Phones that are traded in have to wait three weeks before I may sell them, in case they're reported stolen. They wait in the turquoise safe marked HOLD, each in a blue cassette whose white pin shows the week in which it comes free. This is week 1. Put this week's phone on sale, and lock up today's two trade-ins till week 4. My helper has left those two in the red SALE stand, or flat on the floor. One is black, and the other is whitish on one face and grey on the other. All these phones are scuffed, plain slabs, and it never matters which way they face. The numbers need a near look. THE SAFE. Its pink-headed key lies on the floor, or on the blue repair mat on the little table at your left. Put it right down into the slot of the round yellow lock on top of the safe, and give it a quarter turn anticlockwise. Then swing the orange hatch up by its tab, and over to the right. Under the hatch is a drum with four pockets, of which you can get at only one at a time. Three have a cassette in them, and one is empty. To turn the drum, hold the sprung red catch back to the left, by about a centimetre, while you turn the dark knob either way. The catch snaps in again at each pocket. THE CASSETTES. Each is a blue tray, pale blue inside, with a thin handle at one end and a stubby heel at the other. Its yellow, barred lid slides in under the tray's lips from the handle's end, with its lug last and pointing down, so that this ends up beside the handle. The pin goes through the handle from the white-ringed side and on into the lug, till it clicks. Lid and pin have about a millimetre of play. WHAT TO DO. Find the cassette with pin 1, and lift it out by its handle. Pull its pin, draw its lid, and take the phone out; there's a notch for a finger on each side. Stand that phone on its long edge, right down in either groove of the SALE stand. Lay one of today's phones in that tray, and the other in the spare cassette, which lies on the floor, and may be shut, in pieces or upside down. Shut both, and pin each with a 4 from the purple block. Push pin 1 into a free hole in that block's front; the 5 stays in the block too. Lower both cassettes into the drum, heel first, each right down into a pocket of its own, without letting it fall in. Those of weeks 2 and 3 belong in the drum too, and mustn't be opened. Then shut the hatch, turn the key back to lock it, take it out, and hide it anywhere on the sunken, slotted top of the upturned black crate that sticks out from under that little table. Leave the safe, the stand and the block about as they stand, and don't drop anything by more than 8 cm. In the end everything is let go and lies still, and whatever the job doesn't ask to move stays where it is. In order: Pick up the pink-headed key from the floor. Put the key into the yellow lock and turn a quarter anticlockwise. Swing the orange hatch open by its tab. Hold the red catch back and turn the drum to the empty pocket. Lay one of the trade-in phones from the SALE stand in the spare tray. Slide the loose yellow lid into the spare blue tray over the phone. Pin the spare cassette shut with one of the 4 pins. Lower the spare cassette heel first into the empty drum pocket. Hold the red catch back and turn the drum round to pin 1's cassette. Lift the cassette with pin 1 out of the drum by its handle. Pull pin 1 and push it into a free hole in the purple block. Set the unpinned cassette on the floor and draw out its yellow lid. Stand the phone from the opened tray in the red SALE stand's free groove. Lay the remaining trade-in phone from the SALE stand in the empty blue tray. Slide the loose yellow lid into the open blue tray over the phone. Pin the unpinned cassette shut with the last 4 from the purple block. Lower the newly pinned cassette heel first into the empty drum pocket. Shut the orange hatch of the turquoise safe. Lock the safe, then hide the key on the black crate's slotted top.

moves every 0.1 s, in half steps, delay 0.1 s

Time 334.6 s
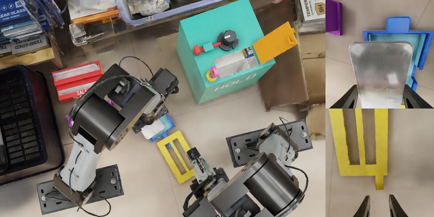C580 R530778245490598518587499549030 L486779290492600496582509556066

L423482498507484531490
L420476490507486531490
L429474488506488526490
L441458486511490520490
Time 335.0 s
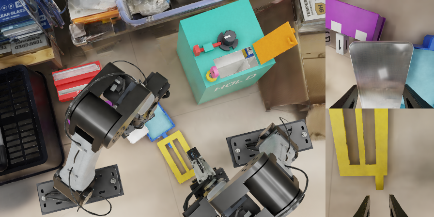C580 R530778245490598518587499549030 L474778287477597494576522561066

L448442480513494516490
L446434473512496514490
L446430479522496514490
L446428484530496517490
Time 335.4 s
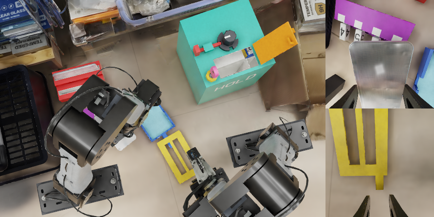C580 R530778245490598518587499549030 L466770281470595497574525563066

L454438491528496516490
L475446513536498508490
L489452526541500500490
R482482516497496507500 L504458532542502494490
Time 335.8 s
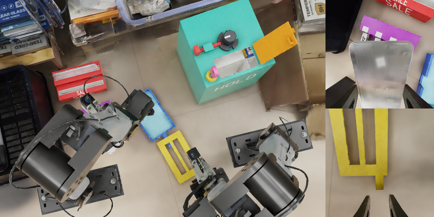C580 R530778245490598518587499549030 L460761279466594510572519566066

R465464533494490515500 L512464538539504490490
R451452545492486518500 L517470537535504489490
R448448547494480519500 L517468531531504487490
R453448550495474517500 L522466526530506486490
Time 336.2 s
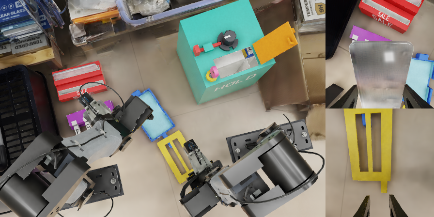C580 R525772250482598514586509550030 L463757284475592528575500567066

R456448549495472517500 L524466525528506486490
R462444545495470517500 L528460522528504484490
R469442539492468514500 L530456517527504483490
R476444536491468511500 L531454515526502480490
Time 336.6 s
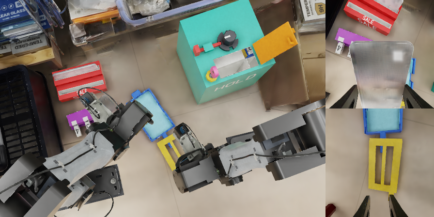C580 R517762259469595509581521555030 L467752286486590541577484562066

R482432538486462512500 L538442512527502472490
R485416541483458515500 L547432507529502467490
R479400541478452521500 L556422502529502462490
R464384535477448529500 L555422497525500461490
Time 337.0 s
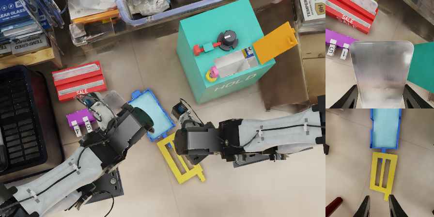C580 R517751270464593502576528559030 L475743288503584555574462555066

R451372534475444535500 L554420496525498461490
R449366533476442538500 L555416499526498459490
R449362535477442540500 L556412502527496457490
R450362537477444545500 L557408504527496455490
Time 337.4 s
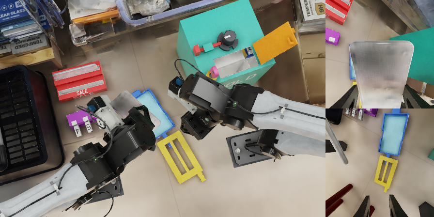C580 R515734280458590485564540565030 L485732286523574564566440545066

R451384529482452542500 L540428508520494467490
R453408519486458540500 L520452510513492479490
R461430510489466532500 L506468511508492490490
R465442511490474528500 L506470511508494492490
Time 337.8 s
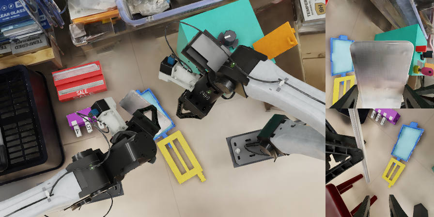C580 R512720286453582469546553571030 L491726286532565569557429541066

R470452509492482525500 L507472509508496492490
R469468502494488519500 L507472509506496492490
R469480496494492515500 L508474508505498493490
R470488494493494512500 L506476507504498495490
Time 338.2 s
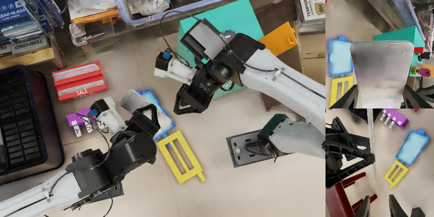C580 R510716287450579464537557573030 L491725286532563570556427540066

R468492493493494512500 L505482504
R470496490492496510500 L503490503
R473498487490496509500
R479498487489498506500
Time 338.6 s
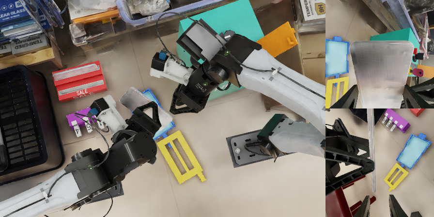C580 R507716287448578465534556575030 L492722287533561572554425539066

R486498488487498505500
R488498486488498504500
R488498486488498504500
R489498489488498504500
R489498489490498504500
